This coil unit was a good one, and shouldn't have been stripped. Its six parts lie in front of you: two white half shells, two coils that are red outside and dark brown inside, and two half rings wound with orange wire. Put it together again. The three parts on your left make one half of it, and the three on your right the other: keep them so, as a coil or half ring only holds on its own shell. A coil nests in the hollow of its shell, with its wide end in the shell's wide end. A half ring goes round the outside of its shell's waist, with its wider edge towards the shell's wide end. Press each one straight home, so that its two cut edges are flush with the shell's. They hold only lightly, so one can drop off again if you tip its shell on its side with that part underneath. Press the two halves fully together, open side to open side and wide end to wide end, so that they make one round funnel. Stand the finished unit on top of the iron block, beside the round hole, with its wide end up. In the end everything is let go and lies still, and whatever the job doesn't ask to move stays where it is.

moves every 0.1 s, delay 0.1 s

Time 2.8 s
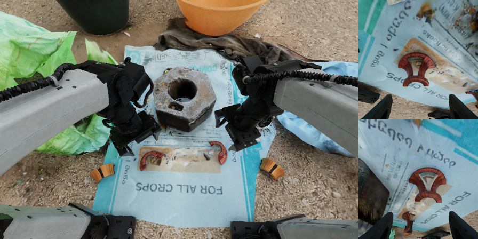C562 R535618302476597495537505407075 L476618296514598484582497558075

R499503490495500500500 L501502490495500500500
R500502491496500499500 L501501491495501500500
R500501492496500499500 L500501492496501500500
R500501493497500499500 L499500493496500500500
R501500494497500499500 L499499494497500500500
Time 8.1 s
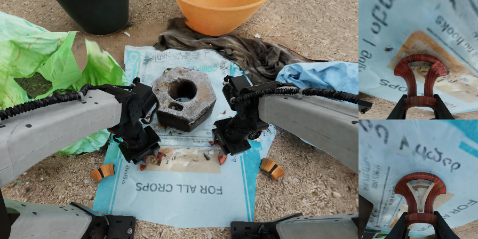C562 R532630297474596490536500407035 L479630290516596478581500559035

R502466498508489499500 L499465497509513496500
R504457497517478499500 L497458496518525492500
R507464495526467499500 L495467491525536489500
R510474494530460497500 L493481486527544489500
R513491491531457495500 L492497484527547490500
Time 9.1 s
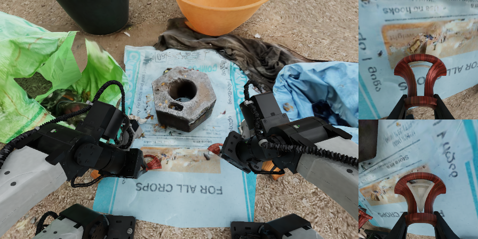C562 R536622287469593521589536472035 L474622280541591507588463469035

R506491512542453497500 L507493502539553482500
R503489511542452498500 L508492500540554482500
R501488510542451499500 L508492498541555481500
R500487509543450499500 L508493496542556481500
R498487507544449499500 L508497493542556480500
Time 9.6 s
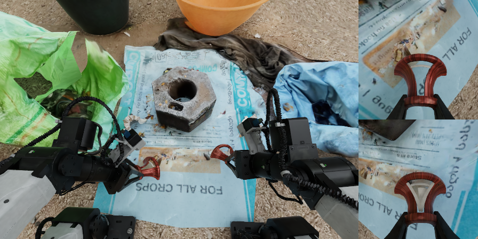C562 R540624286456583534589537526035 L473623279561578510553469421035

R497488505545448499500 L507502489542556480500
R496491504546448499500 L507508488534545483500
R497496502546448499500 L507513490528535485500
R495505502537459499500 L507511493521523489500
R495509503531470500500 L506506500517513493500
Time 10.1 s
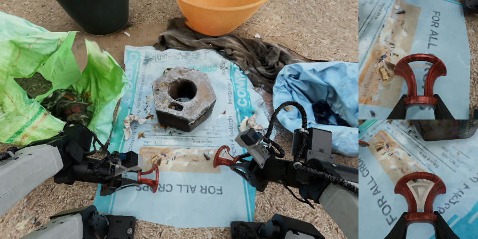C562 R542627284436569534561519577035 L473630274576565496505487401035

R495505506525481500500 L504500505513506495500
R498501510520489500500 L504497505509503495500
R500495511516494500500 L504495504505502495500
R500494510512496501500 L504495502503501496500
R500493508509498501500 L503495502502500496500
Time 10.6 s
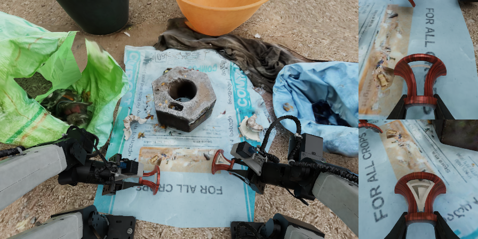C562 R541631285432565534548505588035 L474631275576565498500497400035

R500493506507498502500 L503495502502500496500
R500493505507499502500 L503494501502500496500
R500493505506499502500 L503494501502500496500
R500493505506499502500 L503494501502500496500
R500493505506499502500 L503494501502500496500
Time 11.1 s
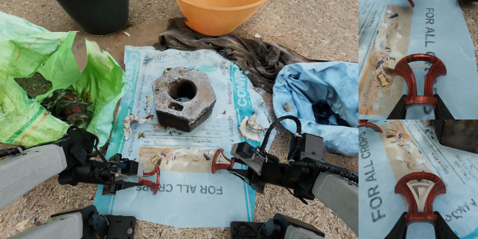C562 R541631285432565534547504588035 L474631276576565498500497400035

R500493505506499502500 L503495501502500496500
R500493505506499502500 L503495501501500496500
R500493505506499502500 L503496500
R499494505505499502500 L502497500
R499495504504499501500 L502498499
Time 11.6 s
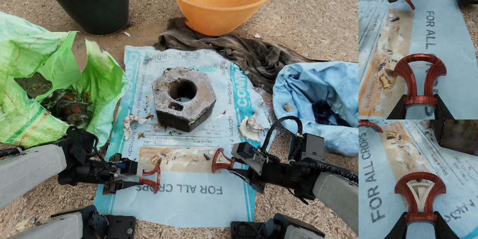C562 R540630285430563535547503588035 L474630276578563499499499400035

R500496503 L501498499
R500497502 L501498499
R500498502 L501498499
R500498502 L502498499
R500498502 L502498499
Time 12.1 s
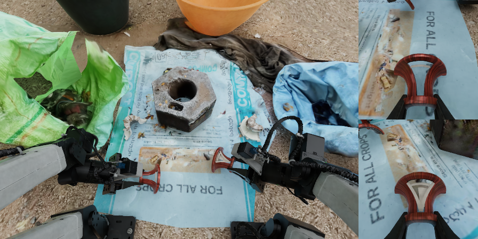C562 R540630285430562536546501589035 L474630276578562499500499400035

R500498501 L502498499
R500498501 L501498499
R500498501 L502498499
R500498501 L501498499
R500498502 L501498499
R500498502 L501499499
R500504501 L501505499
R500509501 L501510499
R500513500 L501513499
R500512500 L500512501
R501510502 L500510503
R501508503 L500509504503500500500
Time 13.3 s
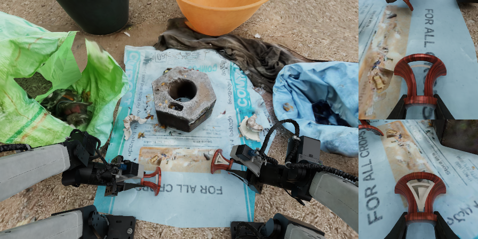C562 R540634285430562535546502589035 L474635275579562498500497400035

R501507502 L500508503
R501508502 L500508502
R501509501 L499510502
R501508500 L498509501
R501507499 L497508501501500503500
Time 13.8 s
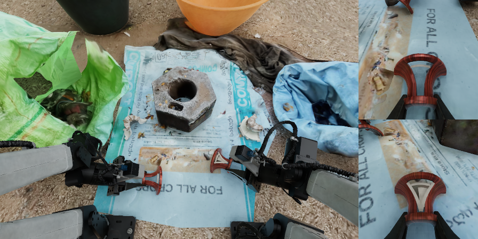C562 R540636286429560537546500589035 L475636276581559499500498400035

R502506498498501498500 L497508500501501504500
R502506497497501498500 L496508500501501504500
R502506497497501498500 L496507500500501505500
R502506497497501498500 L496507500500501505500
R502506497497501498500 L496507500500501505500
R502506497497501498500 L496507500500500505500
R502506497497501498500 L496507500500501505500
R502506497497501498500 L496507500500500504500
R502506497497501498500 L495507500500500504500
R502506497497501498500 L496507500500500504500
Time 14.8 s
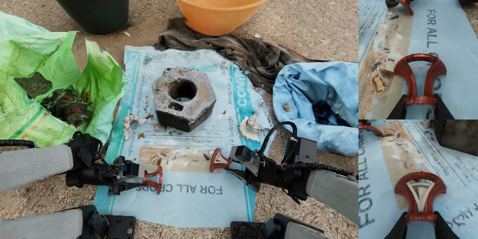C562 R540636286428559537546499589035 L475636276581559499500499400035

R502506497497501498500 L496507500500501504500
R502505498497501498500 L496507500500501504500
R502505498497501497500 L496507500500501504500
R503505498497501497500 L496507500500501505500
R503505498497501497500 L496507500500501505500
R503505498497501497500 L496507500500501504500
R502505498497501497500 L496507500500500504500
R503505498497501497500 L496507500500501504500
R502505498498501498500 L496507500500501505500
R502504498498501498500 L496507500500501505500
R502504498498501498500 L496507500500501505500
R502504498498501498500 L495507500500500505500
R502504498498501498540 L495507500500500505540
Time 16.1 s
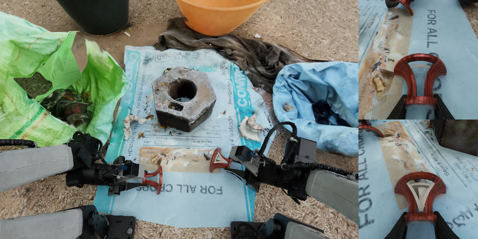C562 R540636286429560537546500589043 L475636276581559499500499400044

R502504498498501498540 L495507500500500505540
R501501500499501499530 L497504499500500503525
R500497502500500501509 L499502498
R499496503 L500501498
R499496503
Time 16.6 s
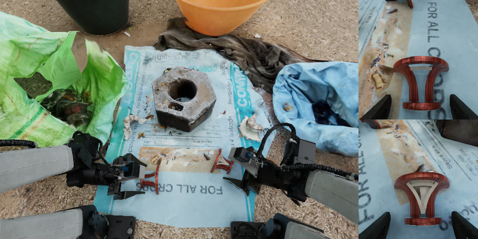C562 R541638285431563536547501589082 L474638276579562500499500400077

R499495503
R499495503
R499482503 L501487498
R499469503 L501475498
R499447505 L500456503496493500500
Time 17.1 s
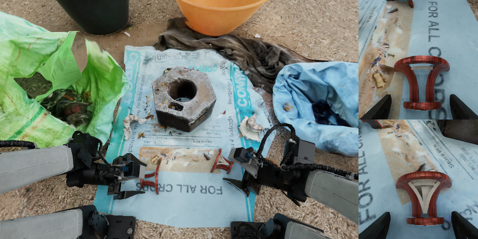C562 R541635285431563536547500588082 L474635277578563502500503400077

R500430506501499500500 L499442507492485500500
R503445502493495491500 L499448513485473501500
R506467496485492483500 L499461514479463500500
R509495492479490475500 L498477516475456499500
R514509493479489469500 L496485522475453500500
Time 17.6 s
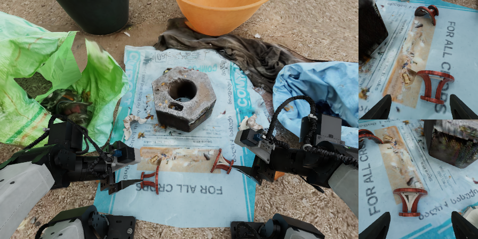C562 R544620290442577526539498592082 L473620283571567522535493407077

R520513498482488465500 L494489530478450501500
R524510504485488463500 L492491535481448502500
R527505511489487462500 L490490540484446503500
R527501515492487461500 L487487544486445504500
R526497519494486460500 L486482548489444505500
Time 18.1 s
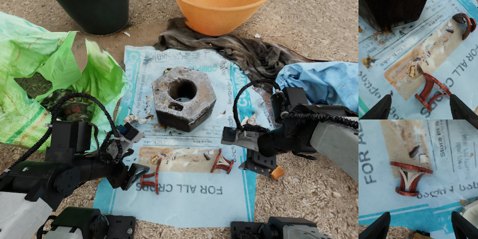C562 R550626292476597504521501598082 L473621288552580532575475439077

R525493521496485459500 L486476552493443506500
R523488525498485459500 L486475552495443506500
R522484528500484459500 L486475551496443506500
R517479531502483459500 L486475549497444506500
R513476534504483459500 L486475545496445507500
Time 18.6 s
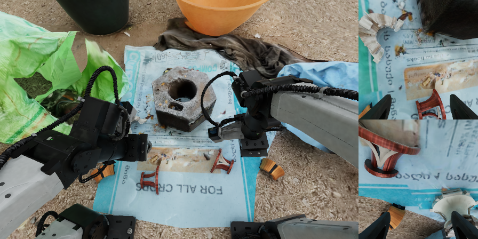C562 R554625303523597501498500600082 L471618301519591537598480499077

R509474536506482459500 L485479539494446507500
R507472538507481459500 L484482534492447508500
R514482531506486468500 L484487530491447508500
R520491524505491477500 L484490527490448509500
R520495515503495486500 L484499520493460508500
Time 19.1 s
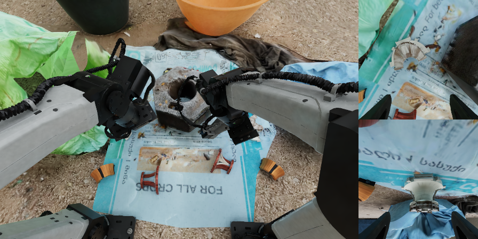C562 R556622315559579515476499597082 L470614317490597524577493563077

R516499512502496491500 L483507512496472507500
R512500507500497493500 L483507504498484506500
R508499504499497495500 L485504505501490505500
R505498503499498496500 L488500506502494505500
R505497502499498496500 L491499505502497505500
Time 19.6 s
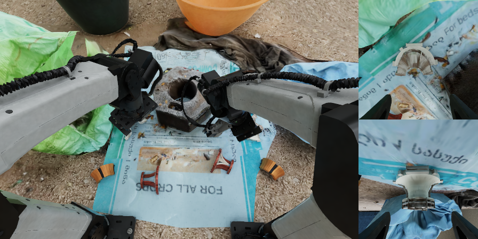C562 R558623317561577518475498597082 L467618318484597517566497575077

R505497501499498496500 L492499505501498505500
R505497501499498496500 L492499505501498505500
R505497501499499496500 L492499505501499505500
R505497501499499496500 L492497505502499505500
R505497501499499496500 L492497505502499505500
